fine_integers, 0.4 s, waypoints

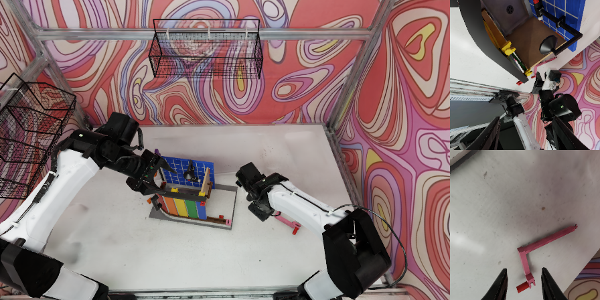R 281 -209 90, 33 -24 -91, 63 -67 40, 33. L 268 101 270, 6 -63 -77, 73 -50 47, 54. Camera -120 -59 872, 64 -1 -77, -1 -100 0
28056,-20892,9021,25636,10452,3183,3317,26783,10062,27030,22571,10091,-2878,5427

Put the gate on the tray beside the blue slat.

26221,-25501,8571,26689,13462,-604,3456,26770,10045,27052,22577,10069,-2893,5387
